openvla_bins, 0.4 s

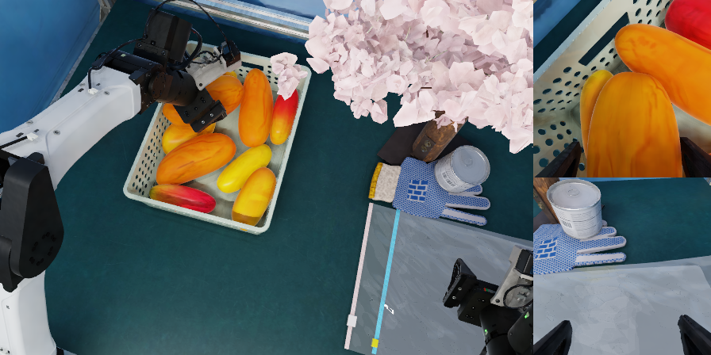R 365 160 693, 24 -51 83, 95 29 -10, 92. L -113 -156 802, 33 -6 94, 55 83 -14, 88. Camera 762, 0 -36 -93

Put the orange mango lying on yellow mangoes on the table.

128 128 128 128 128 128 255 125 133 120 123 127 130 98
